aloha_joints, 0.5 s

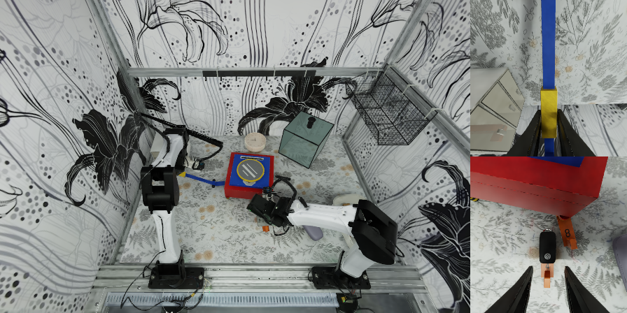R joints 60 96 59 -40 19 54, 218 -46 67, 41 2 -91, 6 -100 1, 50. L joints 1 123 111 -78 -14 92, 416 359 121, 0 28 -96, -100 2 1, 20. Camera -137 80 901, 63 1 -77, 0 -100 -1
[0.024, 2.146, 1.936, -1.363, -0.247, 1.610, 0.21, 1.049, 1.672, 1.026, -0.693, 0.335, 0.936, 0.52]

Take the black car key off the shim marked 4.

[0.023, 2.133, 1.933, -1.358, -0.246, 1.617, 0.04, 1.049, 1.672, 1.026, -0.693, 0.335, 0.936, 0.52]
